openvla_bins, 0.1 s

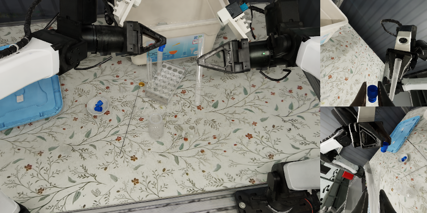R 94 -100 612, -99 10 11, 10 -11 99, 13. L -4 -149 636, 93 -5 37, 38 12 -92, 14. Camera 711, 0 -55 -84

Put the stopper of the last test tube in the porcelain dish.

123 123 140 148 129 128 0 114 136 141 139 115 140 21
